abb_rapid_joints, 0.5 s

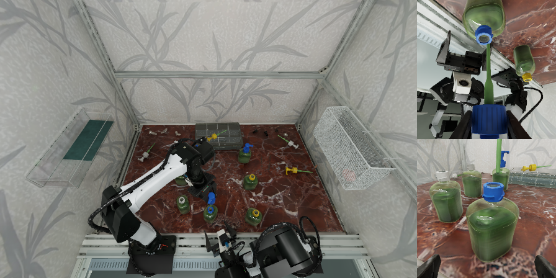R joints 109 122 33 51 83 38, 59 33 54, 90 42 -9, 42 -91 0, 92. L joints -44 87 83 -83 34 -93, 129 54 221, -36 -43 -83, 76 -65 1, 32. Camera -115 56 886, 64 1 -77, 1 -100 -1
T_ROB_R: MoveAbsJ [108.9,121.9,33.3,51.0,82.6,38.0], vmax, fine, tool0;
T_ROB_R: g_MoveTo 91.8;
T_ROB_L: MoveAbsJ [-43.7,87.0,82.8,-82.7,34.1,-92.9], vmax, fine, tool0;
T_ROB_L: g_MoveTo 31.9;

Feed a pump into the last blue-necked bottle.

T_ROB_R: g_MoveTo 91.7;
T_ROB_L: MoveAbsJ [-44.0,89.3,82.3,-83.0,34.4,-93.2], vmax, fine, tool0;
T_ROB_L: g_MoveTo 0.0;
